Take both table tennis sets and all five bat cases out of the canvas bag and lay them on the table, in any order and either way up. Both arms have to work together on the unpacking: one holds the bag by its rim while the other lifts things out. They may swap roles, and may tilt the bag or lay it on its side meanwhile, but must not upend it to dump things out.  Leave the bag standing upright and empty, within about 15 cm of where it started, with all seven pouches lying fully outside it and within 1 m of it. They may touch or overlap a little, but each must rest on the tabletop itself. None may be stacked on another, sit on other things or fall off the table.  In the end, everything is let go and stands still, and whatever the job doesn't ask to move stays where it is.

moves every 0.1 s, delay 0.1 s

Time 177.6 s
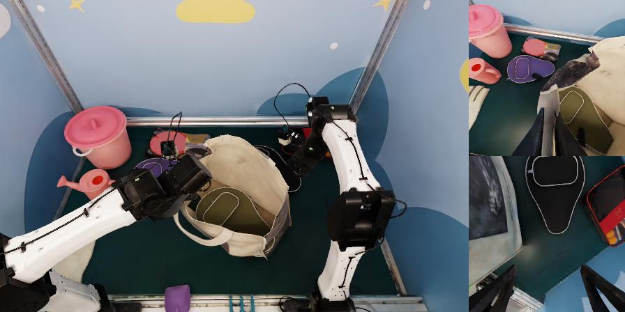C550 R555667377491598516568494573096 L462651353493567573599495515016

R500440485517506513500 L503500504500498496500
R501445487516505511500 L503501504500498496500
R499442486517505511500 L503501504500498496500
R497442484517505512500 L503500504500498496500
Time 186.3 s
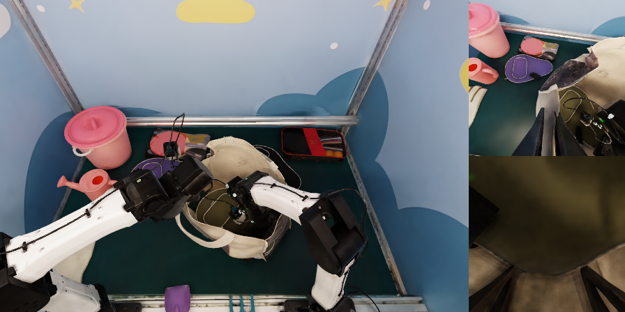C550 R526705331524595482556501583097 L464652352495568573599494513016

R491509509499503499500 L496499506500496497500
R492508508499503499500 L496499506500496497500
R489506512500504500500 L496498506500496497500
R487504514502505501500 L496498506500496497500
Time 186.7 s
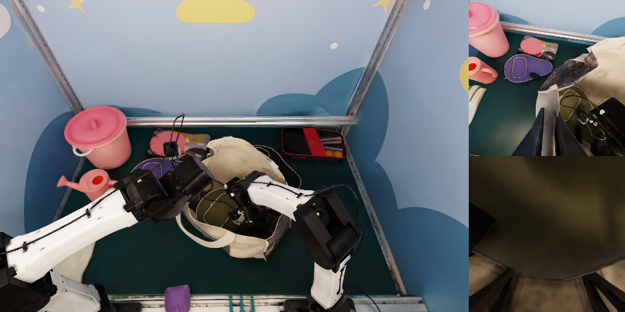C550 R526707331525595480557502582097 L465652352495568573599494513016

R485504516502506501500 L496498506500496497500
R488505511501505501500 L496498506500496497500
R490505510500506501500 L496498506501496497500
R490505509500506501500 L496498506500496498500
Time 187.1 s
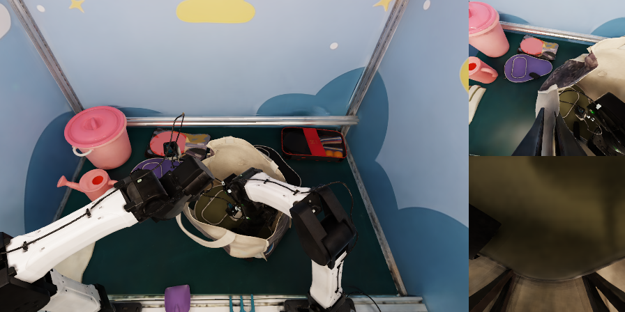C550 R523707334525595481559501581097 L465652352495568573599493513016

R489505511500506501500 L496498506500496498500
R490505511500506501500 L496498506500496498500
R491504509500506501500 L495498506501497498500
R493504506499505501500 L495498506501496497500
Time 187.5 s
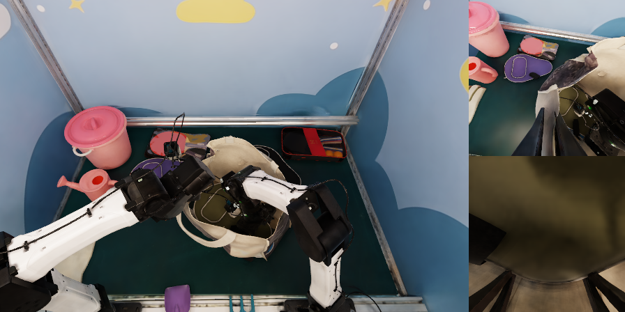C550 R522707337523595482561500579097 L465652352494568573599493514016

R494504504499504500500 L495498506501496497500
R495504503499503500500 L494499505500497498500
R496504502 L494499505500497498500
R496504502 L494499505500497498500
